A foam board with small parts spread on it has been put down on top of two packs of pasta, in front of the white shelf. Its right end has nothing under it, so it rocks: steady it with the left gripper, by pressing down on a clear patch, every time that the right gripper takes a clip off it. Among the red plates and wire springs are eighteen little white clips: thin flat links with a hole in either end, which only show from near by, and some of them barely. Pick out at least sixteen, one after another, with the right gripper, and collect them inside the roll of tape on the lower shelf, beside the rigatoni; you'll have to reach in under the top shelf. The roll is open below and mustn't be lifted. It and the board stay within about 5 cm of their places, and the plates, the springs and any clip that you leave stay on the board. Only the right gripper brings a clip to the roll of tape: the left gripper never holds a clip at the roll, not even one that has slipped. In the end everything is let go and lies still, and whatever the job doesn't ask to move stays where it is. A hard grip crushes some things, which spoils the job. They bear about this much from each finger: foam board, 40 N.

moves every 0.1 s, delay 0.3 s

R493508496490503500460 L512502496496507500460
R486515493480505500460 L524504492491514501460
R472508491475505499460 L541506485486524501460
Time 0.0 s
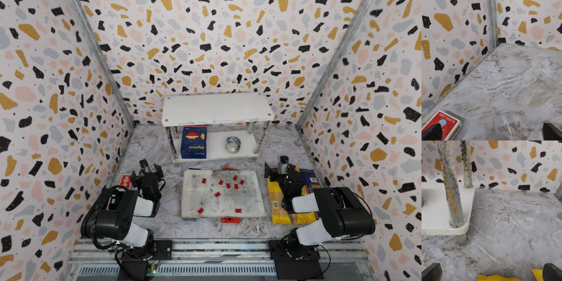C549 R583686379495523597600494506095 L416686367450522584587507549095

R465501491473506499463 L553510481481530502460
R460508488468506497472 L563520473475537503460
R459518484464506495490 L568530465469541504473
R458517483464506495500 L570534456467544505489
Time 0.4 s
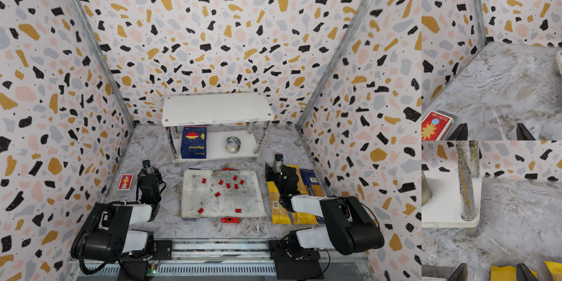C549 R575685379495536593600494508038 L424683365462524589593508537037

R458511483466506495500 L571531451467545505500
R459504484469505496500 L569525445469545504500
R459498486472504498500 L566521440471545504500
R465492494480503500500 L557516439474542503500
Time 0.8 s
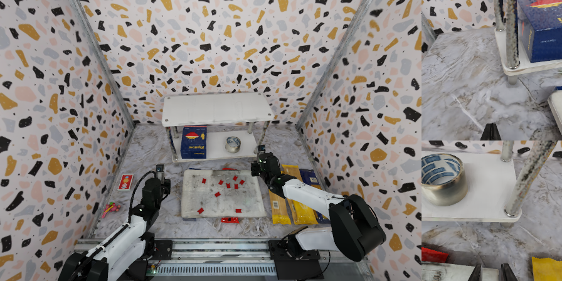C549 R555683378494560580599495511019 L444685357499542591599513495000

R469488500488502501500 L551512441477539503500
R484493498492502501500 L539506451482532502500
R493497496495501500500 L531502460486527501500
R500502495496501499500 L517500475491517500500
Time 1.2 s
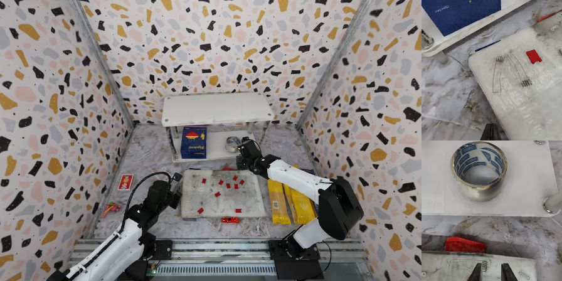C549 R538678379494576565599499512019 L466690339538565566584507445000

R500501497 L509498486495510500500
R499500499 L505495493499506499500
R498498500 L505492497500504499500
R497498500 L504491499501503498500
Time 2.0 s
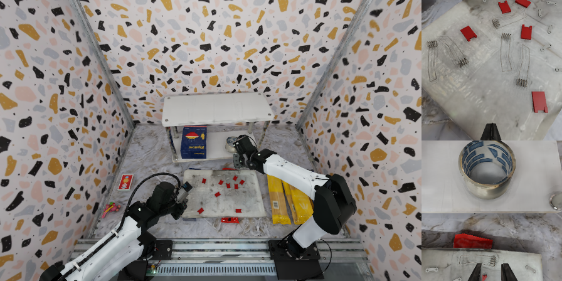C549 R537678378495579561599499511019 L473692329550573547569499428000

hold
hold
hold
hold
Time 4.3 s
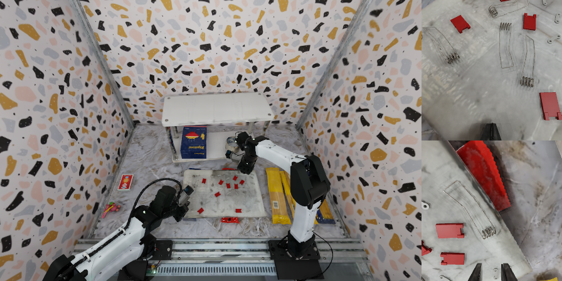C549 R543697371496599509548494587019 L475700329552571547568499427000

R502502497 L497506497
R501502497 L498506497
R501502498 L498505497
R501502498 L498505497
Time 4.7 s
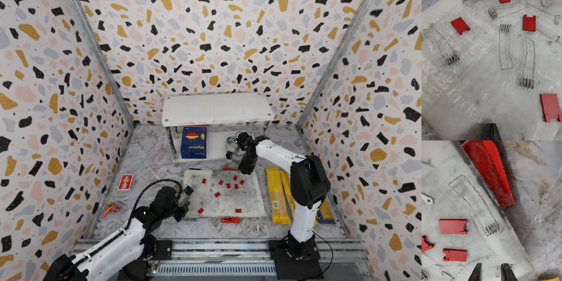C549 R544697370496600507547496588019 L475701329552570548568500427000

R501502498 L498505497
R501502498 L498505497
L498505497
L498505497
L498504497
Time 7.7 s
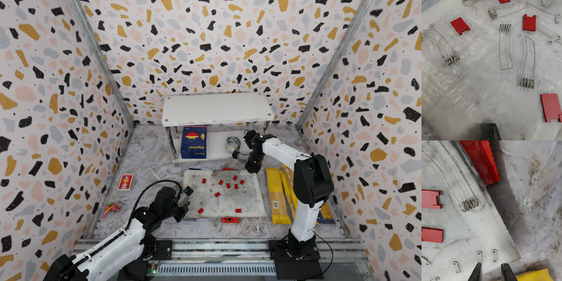C549 R554698373498600505542497590019 L475701329553570549568500427000

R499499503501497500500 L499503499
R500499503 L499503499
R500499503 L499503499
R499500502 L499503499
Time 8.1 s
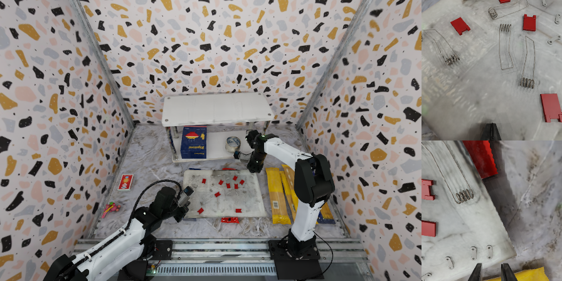C549 R555698373498600505540497592019 L475701329553570549568500427000

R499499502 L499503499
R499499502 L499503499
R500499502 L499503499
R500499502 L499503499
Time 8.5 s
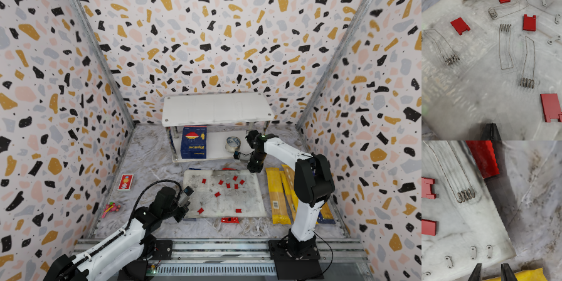C549 R555698373498600505538496592019 L475701329553570549568500427000

R500499502 L499503499
R500509500498499498495 L499503499
R501519497495498497495 L499502499
R502527495493498496500 L499503499
R503532492491499496500 L499503499
R503528492492499497500 L499503499
R502523492493499497500 L499503499
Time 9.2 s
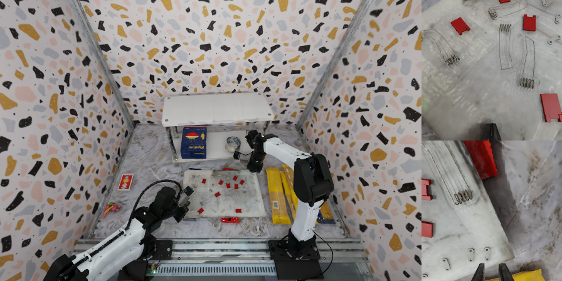C549 R555699373499600504537497593014 L475701329553570549568500427000

R502517492494500498491 L499503499
R502516492494500498491 L499503499
R502512493496500498500 L499503499
R503509495497500498500 L499503499
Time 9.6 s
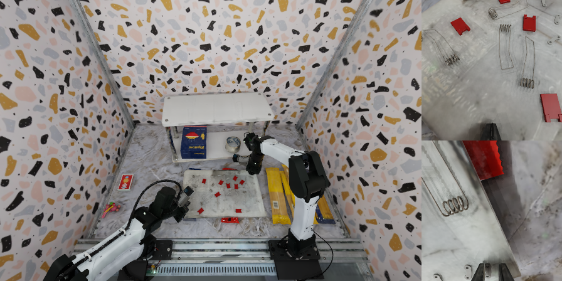C549 R555705373500600499537500593011 L475701329553570549568500427000

R501488499503501501500 L499503499
R500468503509501503500 L499503499
R500469503509501503500 L499503499
R500474502508501503500 L499503499
R501488499503501501500 L499503499
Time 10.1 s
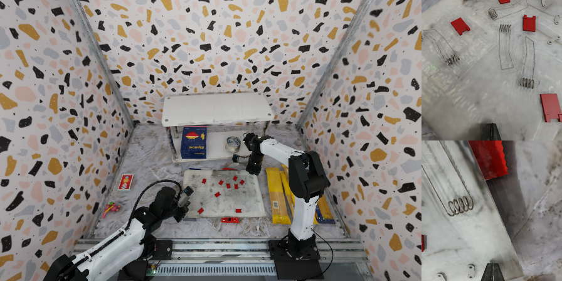C549 R554703373500600501536500593001 L475701329553570549568500427000

R501499496 L499503499
R502501496 L499502499
R502501496 L499503499
R502501496 L499503499
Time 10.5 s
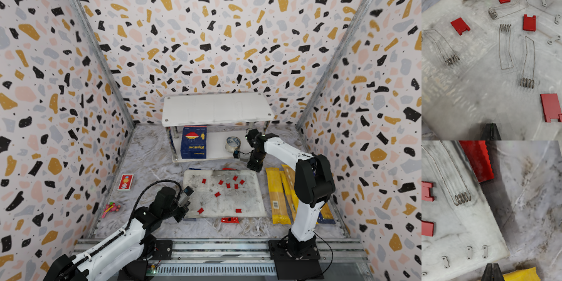C549 R554696375497600508537494593001 L475701329553570549568500427000

R501501496 L499503499
R501501496 L499502499
R501500497 L499503499
L499503499
R500498500 L499503499
R500498500 L499503499
R500498500 L499503499
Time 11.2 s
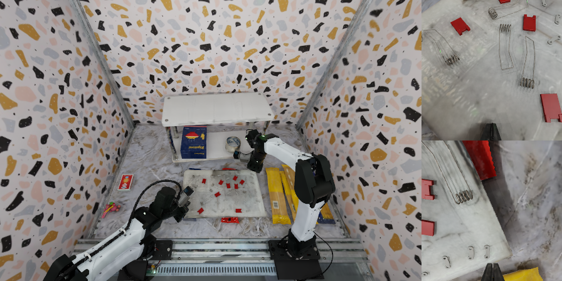C549 R554697374498600507537494593001 L475701329553570549568500427000

R500498500 L499502499
L499503499
L499503499
L499503499
L499503499
R499503502499501500517 L499503499
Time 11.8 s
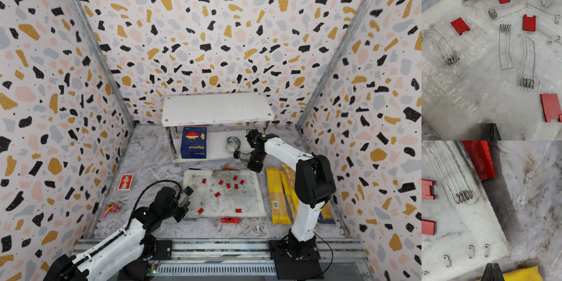C549 R554697374498600507537494593001 L475701329553570549568500427000

R499505503499502500517 L499503499
R499504502499501500510 L499503499
R499504501 L499503499
R499504501 L499503499
R499504501 L499503499
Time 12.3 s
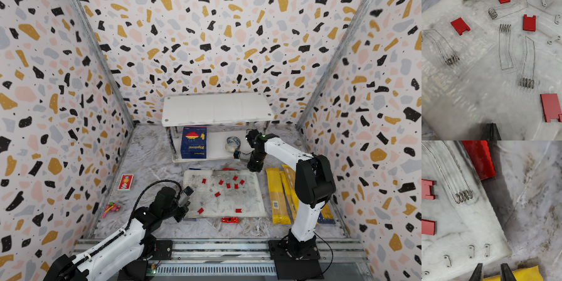C549 R554697374498600507538494592018 L475701329553570549568500427000

R499504501 L499503499
R499504501 L499503499
R499504501 L499503499
R499503501 L499502499
R499503501 L499503499
R499503501 L499503499
R499503501 L499503499
R499502501 L499503499
L499503499
R499499502 L499503499
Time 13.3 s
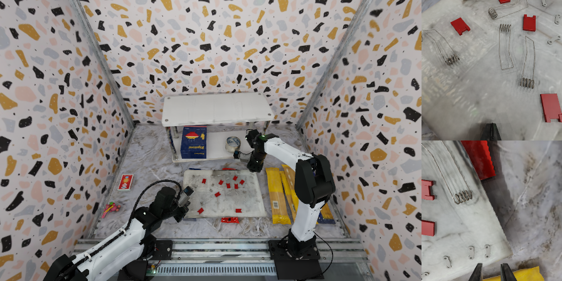C549 R554697374498600507538495592018 L475701329553570549568500427000

R499499502 L499503499
L499503499
L499503499
L499503499
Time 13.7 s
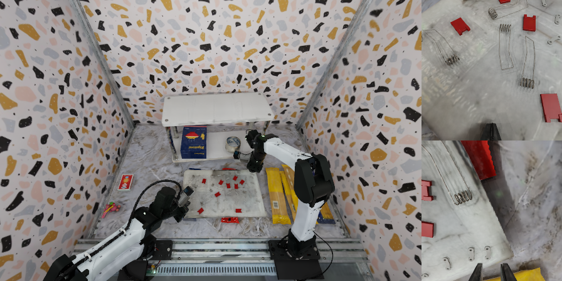C549 R554698374498600506538495592018 L475701329553570549568500427000

L499503499
R502510498497499499500 L499503499
R504519497494498498500 L499503499
R505526495492498497500 L499503499
R503527494492498497500 L499503499
R503520495494498498500 L499503499
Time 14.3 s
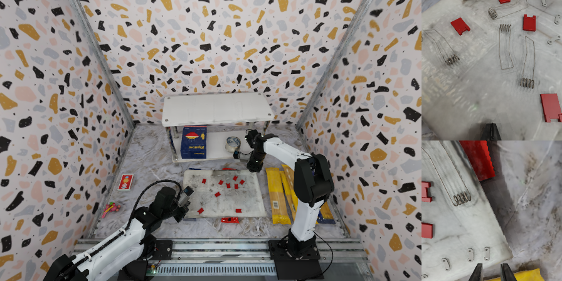C549 R554699374498600505538496592018 L475701329553570549568500427000

R503515496495498499500 L499503499
R502514496496498499487 L499503499
R502514495496499499487 L499503499
R502510495497499499494 L499503499
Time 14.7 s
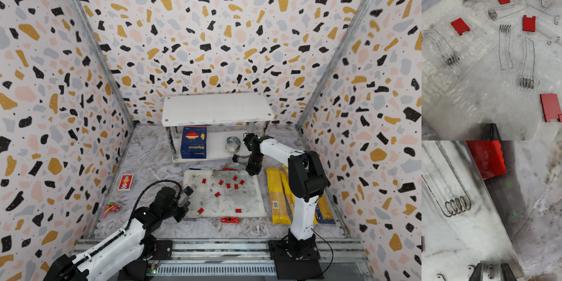C549 R555705373501600498538501593018 L475701329553569549568500427000

R502507495498499500500 L499503499
R500486500504499502500 L499503499
R498466504510499504500 L499503499
R498466503510499504506 L499503499
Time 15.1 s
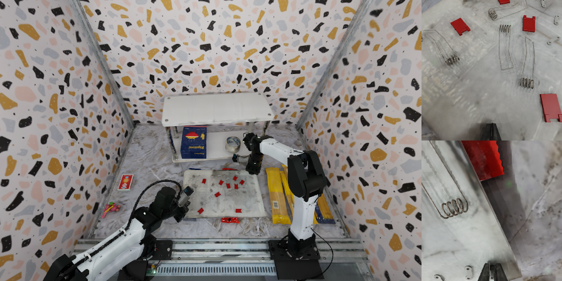C549 R555705373501600498538501593006 L475701330553569549568500427000

R498470503509499504500 L499503499
R499482500505499502500 L499503499
R500493498 L499503499
R500495497 L499503499
R501494498 L499502499
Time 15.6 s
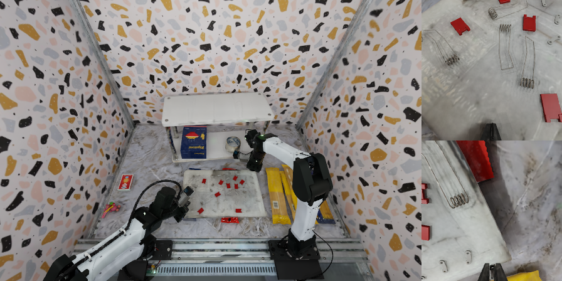C549 R554698375498600506538495593006 L475701330553569549568500427000

R501495498 L499503499
R501495497 L499503499
R500496498 L499503499
R500498499 L499503499
L499503499
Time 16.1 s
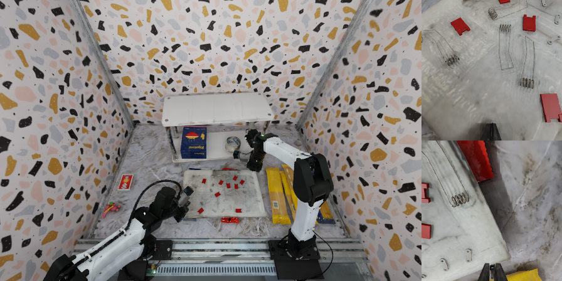C549 R554697375498600506538495592006 L475701330553569549568500427000

L499503499
L499503499
R485482519519506511500 L499503499
R470462538538513521500 L499503499
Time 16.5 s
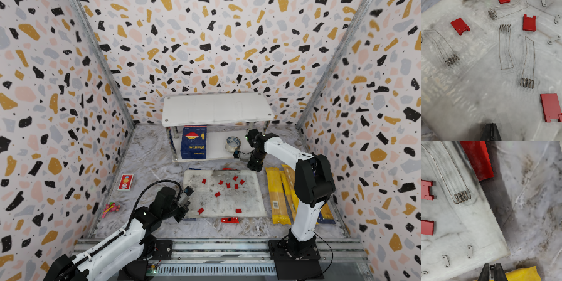C549 R554696374498600507537494593006 L475701330553569549568500427000

R462441550551517526500 L499503499
R455425561556518528500 L499503499
R455421564556518529500 L499503499
R461423562554519530500 L499503499
R469436560550521532500 L499503499
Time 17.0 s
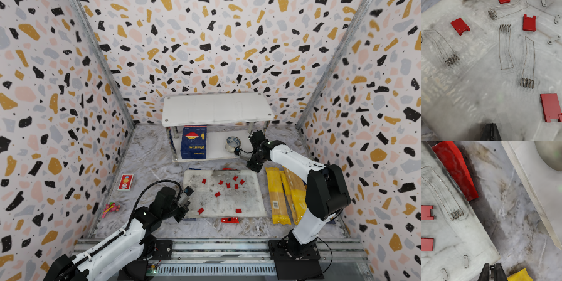C549 R549688378485592536547475585006 L475701330553569549568500427000

R473442558548522534500 L499503499
R480451556542524540500 L499503499
R485461553537524544500 L499503499
R490496552513523540500 L499503499
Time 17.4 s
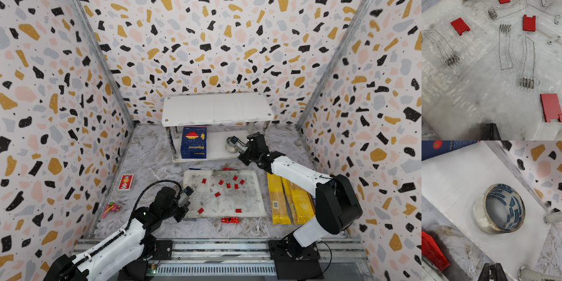C549 R537674391473561574566455561006 L475701330553569549568500427000

R493522550493521535500 L499503499
R494526546481517528500 L499503499
R496522541476515523500 L499502499
R500520525476512515500 L499503499
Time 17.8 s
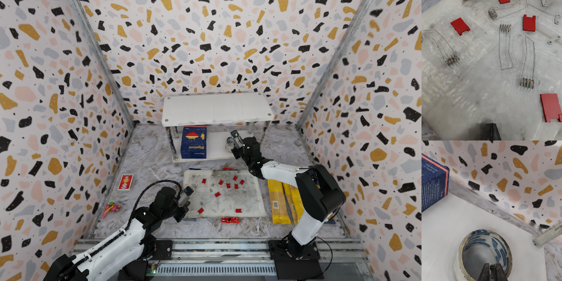C549 R531673405475536590587468537006 L475701330553569549568500427000

R500523511477509509500 L499503499
R500525501483506504500 L499503499
R501523500488504502500 L499503499
R501518502494503502500 L499503499
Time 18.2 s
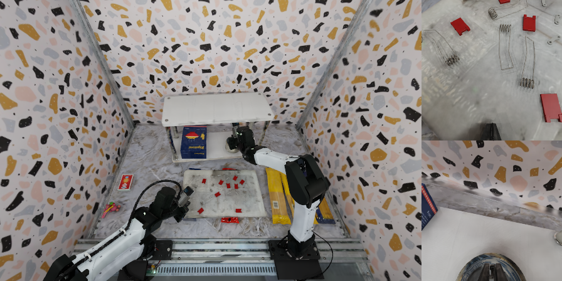C549 R530676416478548585596493529006 L475701330553569549568500427000

R499510506497503502500 L499503499
R499505508500503502500 L499503499
R499504509501503502500 L499502499
R499503508501503502500 L499503499
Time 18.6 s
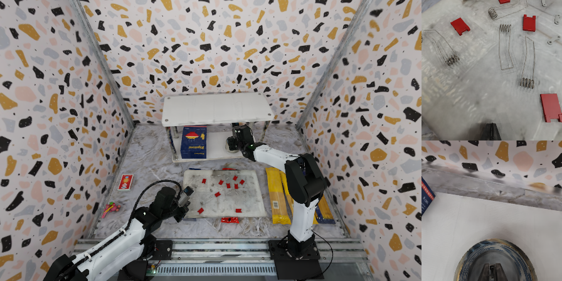C549 R530681414479558579596498528006 L475701330553569549568500427000

R499499507502502502500 L499503499
R500494506503502501500 L499503499
R500492505503501501500 L499503499
R501494504 L499503499
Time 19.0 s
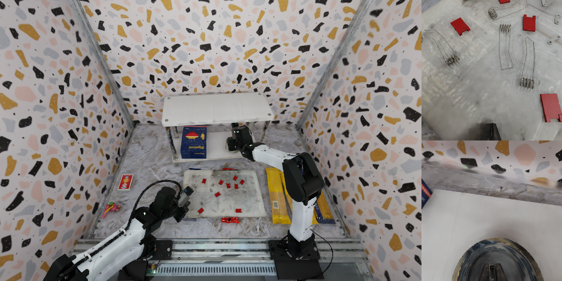C549 R529684415479560577596499526006 L475701330553569549568500427000

R501497502 L499503499
L499503499
L499503499
L499503499
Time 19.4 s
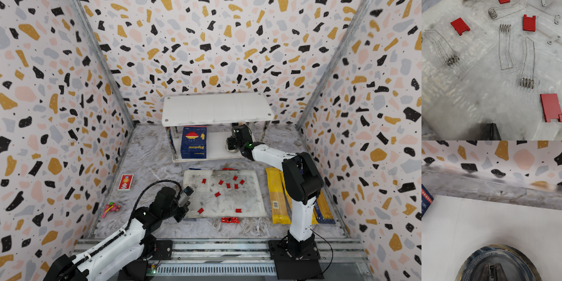C549 R529682416479558579597500526006 L475701330553569549568500427000

L499503499
L499503499
L499503499
L499503499
R504513491493500496500 L499503499
R509526482487500493500 L499503499
R504512491494500496514 L499503499
R498494504503500501506 L499503499
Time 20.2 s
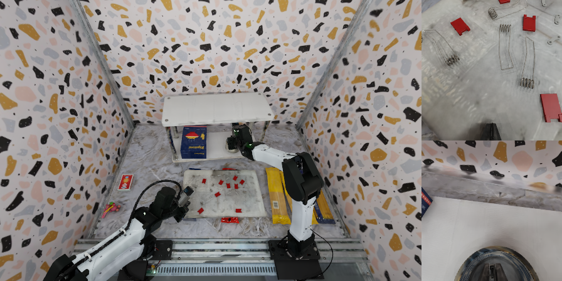C549 R529682416480557579597500525006 L475701330553569549568500427000

R492468507516494499500 L499503499
R489447506525489496500 L499503499
R486458482522480487500 L499503499
R484470460516475480500 L499502499
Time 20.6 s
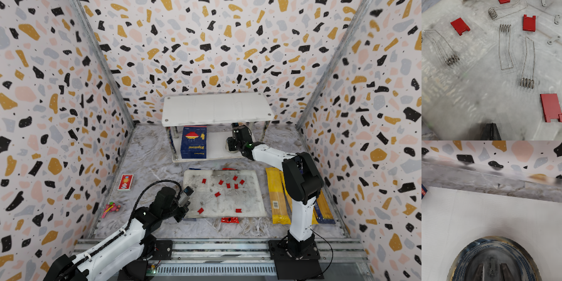C549 R530684415481560578597498525014 L475701330553569549568500427000

R481489439505466473507 L499503499
R476507427495460468507 L499503499
R476514426486459467500 L499503499
R477519427480461467500 L499503499
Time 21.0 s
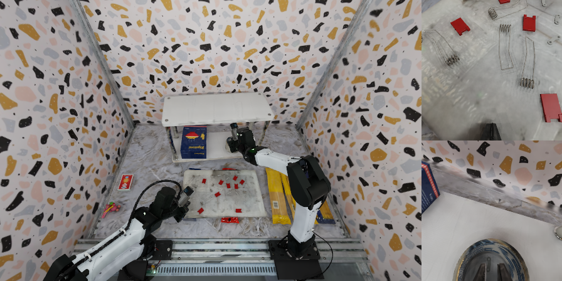C549 R529678411476551583591482538013 L475701330553569549568500427000

R480533429472463466500 L499503499
R482542430467464466500 L499503499
R487547431464464466500 L499503499
R494555428461465464500 L499503499
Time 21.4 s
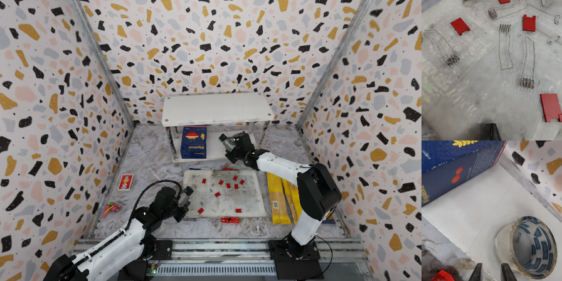C549 R520680391466570563558463572018 L475701330553569549568500427000

R501550429461464465500 L499503499
R503538433462464467500 L499503499
R499523455473469475500 L499503499
R494514473482474482500 L499503499
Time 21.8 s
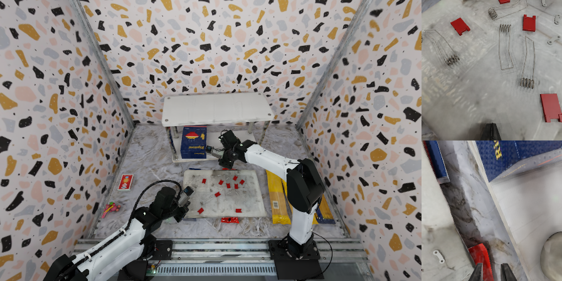C549 R513690378477592531521474594018 L475701330553569549568500427000

R500508478487482489500 L499503499
R505504480490489492500 L499503499
R510504478490493494500 L499503499
R508505479491495495500 L499503499
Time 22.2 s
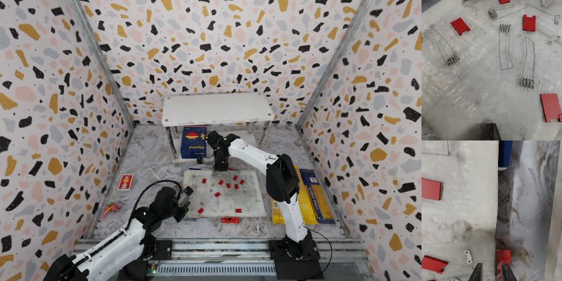C549 R508695374488598513495486599018 L475701330553569549568500427000

R506504482492496496500 L499503499
R505504483493497497500 L499503499
R503504485493498497500 L499503499
R502504488495498498500 L499503499
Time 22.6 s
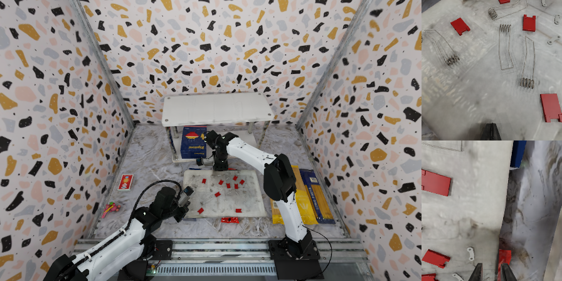C549 R509695373491599510489489599018 L475701330553569549568500427000

R501503492497499499500 L499503499
R501502496 L499503499
R501501499 L499503499
R501501499 L499503499
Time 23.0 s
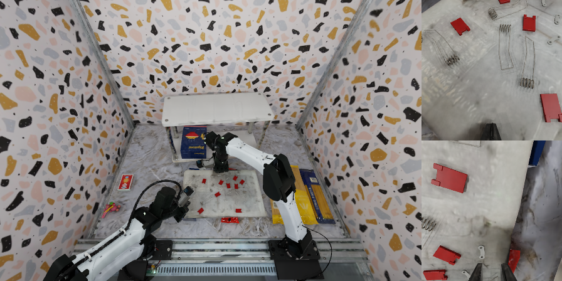C549 R509695370493600505487494599018 L475701330553569549568500427000

R502501499 L499503499
L499503499
L499503499
R499498502 L499503499
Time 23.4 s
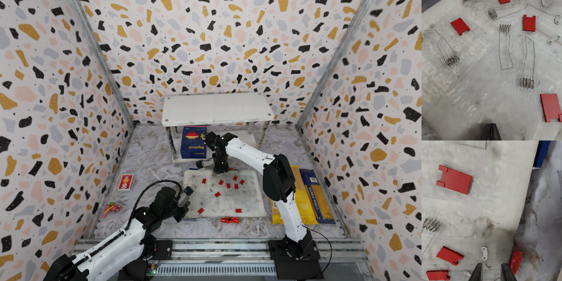C549 R509696369493600504487495599018 L475701330553569549568500427000

R499497502 L499503499
R499497502 L499503499
R499497502 L499503499
R499497502 L499503499
R501508497498498499500 L499503499
R503518494496495497500 L499503499
R504527493495496495500 L499503499
R504533493493496494500 L499503499
R504534494493498494500 L499503499
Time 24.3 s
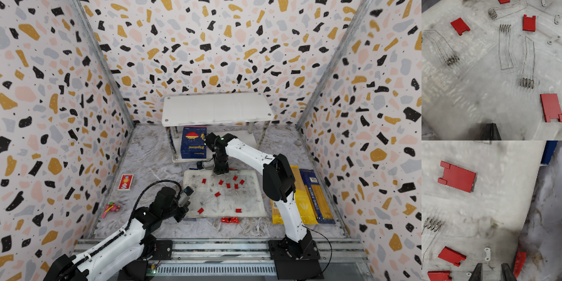C549 R510697369494600503486496599018 L475701330553569549568500427000

R503532494494498494500 L499503499
R502521496496499496487 L499503499
R502520496496499497487 L499503499
R502516496496499497494 L499503499
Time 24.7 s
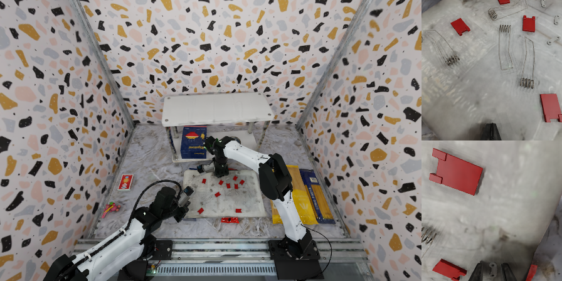C549 R511703368497600499484500599018 L475701330553569549568500427000

R501513496497499498500 L499503499
R495484507506501504500 L499503499
R489456518514504511500 L499503499
R489450531523517518505 L499503499
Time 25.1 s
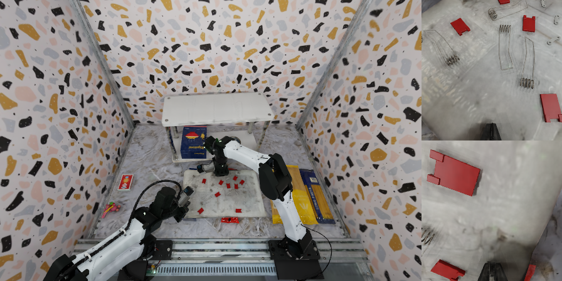C549 R511702368497600500484500599006 L475701330553569549568500427000

R490447541530530524500 L499503499
R497450548532538526500 L499503499
R501453556533540528500 L499503499
R506449563535540531500 L499502499
R510441565538539533500 L499503499
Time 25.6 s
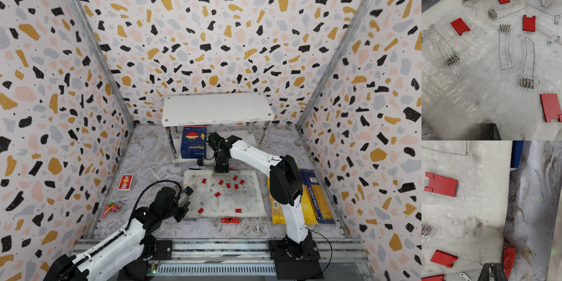C549 R509692372485597518499482598006 L475701330553569549568500427000

R516431563541537535500 L499503499
R520424561544536537500 L499503499
R532425555544535537500 L499503499
R541426551543535536500 L499503499
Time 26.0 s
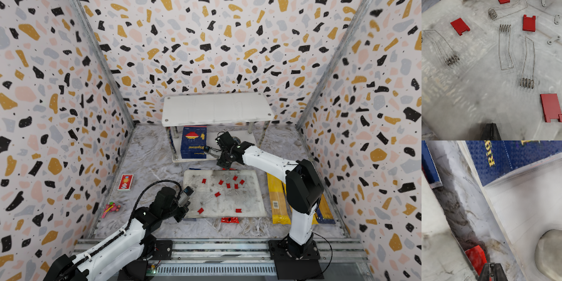C549 R513684384475583550539461583006 L475701330553569549568500427000

R545451551535536535500 L499503499
R545472551528536535500 L499503499
R531502551507533533500 L499502499
R517530549488529531500 L499503499
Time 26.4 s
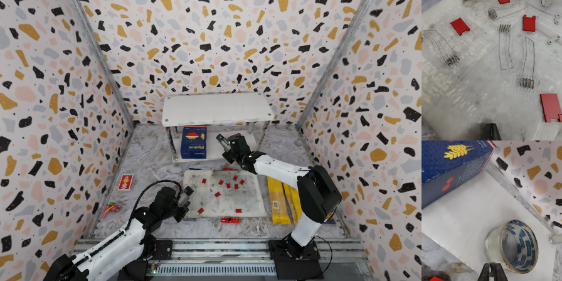C549 R523674396478554581573454551006 L475701330553569549568500427000

R502531545482522530500 L499503499
R495521539483518529500 L499503499
R496514520486513521500 L499503499
R499513507486509513500 L499503499
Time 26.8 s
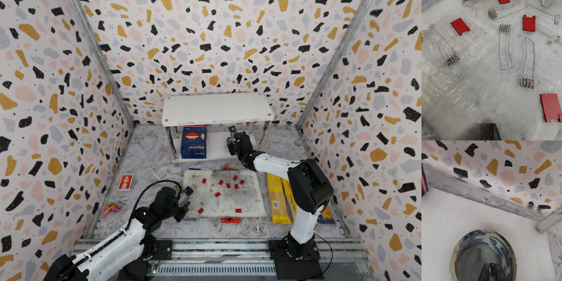C549 R532678411491548587594475524006 L475701330553569549568500427000

R502512499490506507500 L499503499
R503509501494504504500 L499503499
R503506504497504502500 L499503499
R503502507500503502500 L499503499
